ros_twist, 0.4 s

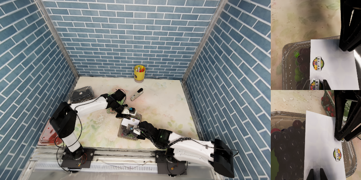R 157 -69 111, 52 56 -64, 85 -28 45, 7. L 225 -21 120, -17 -63 -76, -96 29 -3, 16. Camera -135 -52 866, 64 -1 -77, 2 -100 3

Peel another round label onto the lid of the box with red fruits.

right_twist: {linear: {x: 0.000, y: 0.000, z: 0.000}, angular: {x: 0.00, y: 0.00, z: 0.00}}
right_gripper: {position: 0.007}
left_twist: {linear: {x: 0.000, y: 0.001, z: 0.000}, angular: {x: 0.01, y: -0.01, z: 0.01}}
left_gripper: {position: 0.009}
